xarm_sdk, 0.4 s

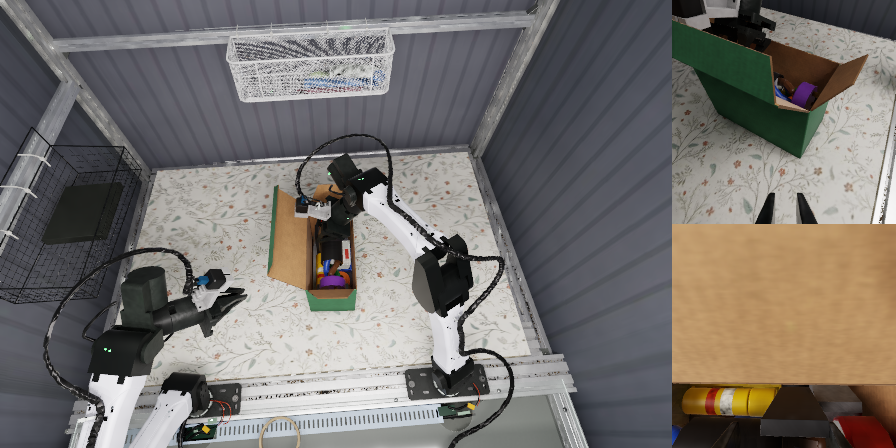R 368 -17 155, -2 58 -82, 100 -5 -6, 47. L 172 155 256, 41 -78 -47, -89 -46 -1, 12. Camera -87 -37 962, 51 -2 -86, -7 -100 -1
right.set_servo_cartesian([367.7, -16.8, 155.1, -176.0, -34.9, 85.0])
right.set_gripper_position(431)
left.set_servo_cartesian([172.5, 154.9, 256.3, -178.9, -61.8, -63.5])
left.set_gripper_position(111)

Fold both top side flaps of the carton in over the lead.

right.set_servo_cartesian([371.2, -41.1, 226.7, -177.4, -35.4, 85.8])
right.set_gripper_position(427)
left.set_servo_cartesian([172.6, 155.1, 256.3, -178.7, -61.7, -63.6])
left.set_gripper_position(106)
